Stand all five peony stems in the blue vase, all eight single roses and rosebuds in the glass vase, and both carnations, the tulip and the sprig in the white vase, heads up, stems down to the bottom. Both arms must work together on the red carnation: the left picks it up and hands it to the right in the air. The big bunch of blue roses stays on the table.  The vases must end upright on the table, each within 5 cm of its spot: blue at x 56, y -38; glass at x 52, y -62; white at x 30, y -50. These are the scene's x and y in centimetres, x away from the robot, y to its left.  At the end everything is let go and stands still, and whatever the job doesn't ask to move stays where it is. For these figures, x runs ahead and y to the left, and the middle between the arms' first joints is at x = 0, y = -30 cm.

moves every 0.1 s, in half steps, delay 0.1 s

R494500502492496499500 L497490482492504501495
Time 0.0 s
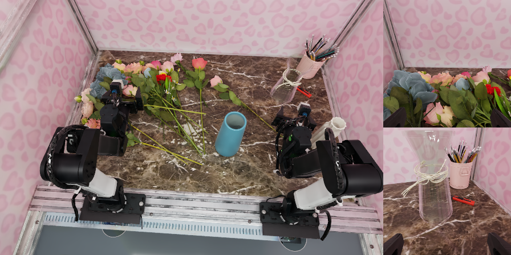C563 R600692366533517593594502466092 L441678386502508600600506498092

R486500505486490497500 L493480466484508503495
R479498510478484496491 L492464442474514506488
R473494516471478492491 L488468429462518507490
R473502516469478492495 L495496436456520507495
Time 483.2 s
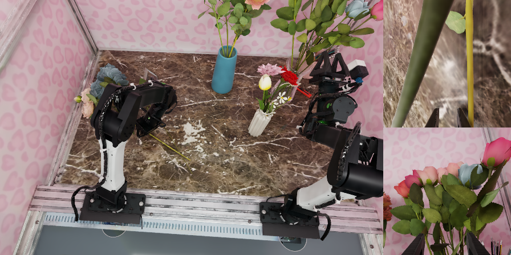C563 R611635386510458590596527502046 L448716353449583477551551569020

L500492522516502497500
L502488524516502497500
L502486524516502497500
L504486522516502497500
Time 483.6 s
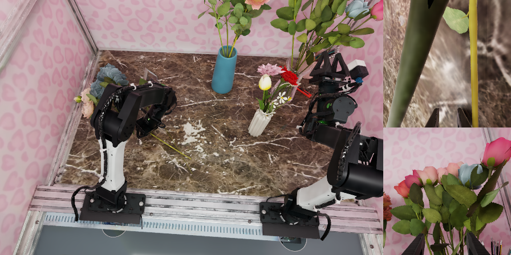C563 R611635386510458590596527502046 L448717353449583477551551569020

L504486522516502497500
L504488520514502497500
L501492512508502497500
L500498504
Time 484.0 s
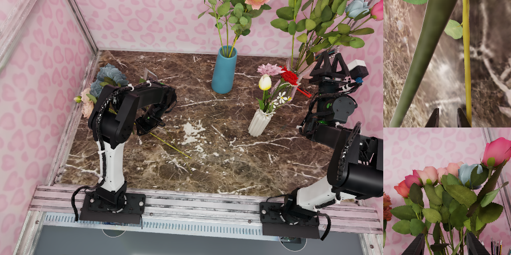C563 R611635386510458590596527502046 L449716355450585483553546572020

hold
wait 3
L506490500
L510480501
L520464504
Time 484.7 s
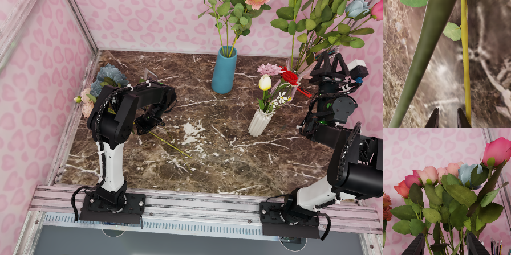C563 R611635386510458590596527502046 L448716355450585484553545572020

L529448508
L525456512504494498500
L519470509504492496500
L512486505504490496500
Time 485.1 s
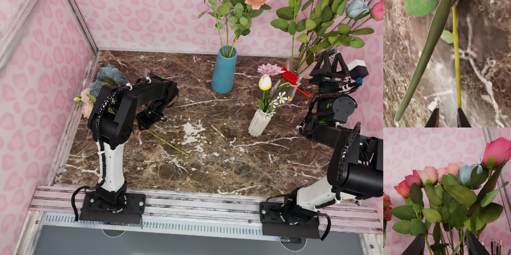C563 R611635386510458590596527502046 L451710359451586486553543573020

L513490509504490494500
L515492507504492494500
L515494511503490492506
L513498511503490492506
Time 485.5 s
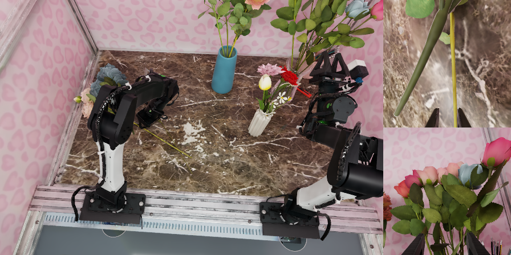C563 R611635386510458590596527502046 L452710360452587487552541575021

L511498511503490492500
L511500507502492494500
L510500505502494494500
L512500505502494494500
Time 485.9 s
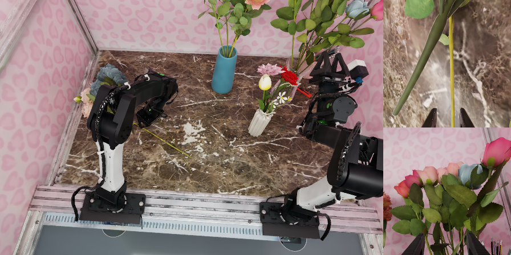C563 R611635386510458590596527502047 L452709361453587487551539576025

L512500505502494494500
L510500505502494494500
L508502503500496496500
L504502500
L502504498
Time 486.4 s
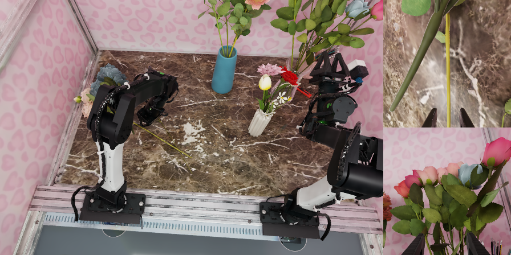C563 R611635386510458590596527502047 L453709362456589487551536578025

L500504496
L498504496
L498504496
L498504496
L498504496
L498504498
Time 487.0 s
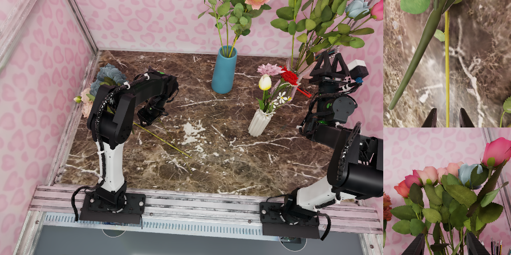C563 R611635386510458590596527502047 L453709362456589487551536578025

hold
hold
hold
hold
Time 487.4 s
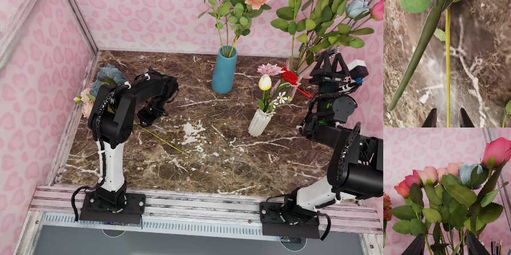C563 R611635386510458590596527502047 L453710361456589486550537578025

L498504500
L494510498
L490518497
L488526495502500502500
L488528495
L490526499
L490524505
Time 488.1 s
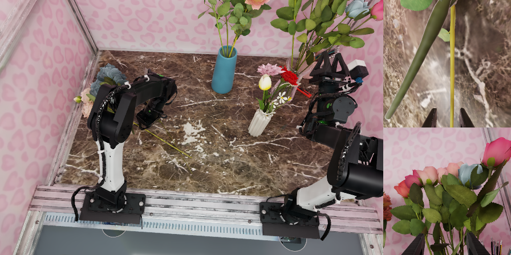C563 R611635386510458590596527502047 L451712360456588485549539578025

L490524505504504502500
L490520503504504502500
L492518503504504504500
L490518503502504504500
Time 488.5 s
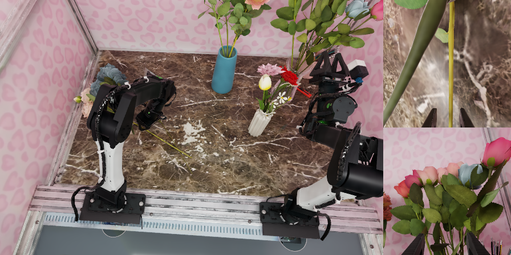C563 R611635386510458590596527502047 L451714360456588485549538578025

L492514503
L492514503
L492510501
L492510501
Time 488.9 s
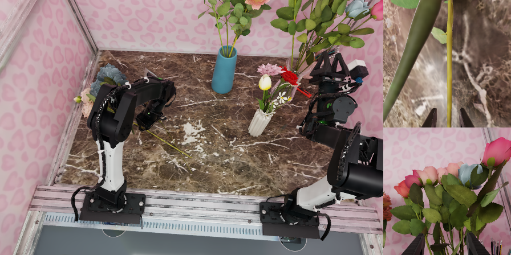C563 R611635386510458590596527502047 L451715360456588485549538578025

L492508501
L492508501
L494506500
L496504502
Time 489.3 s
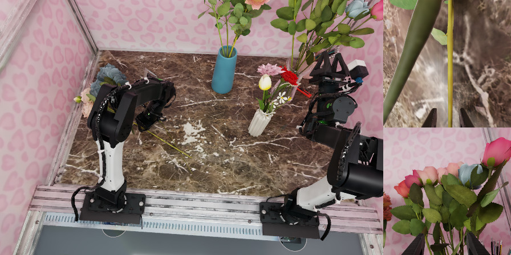C563 R611635386510458590596527502047 L450716360454588486550538578025

hold
hold
hold
hold
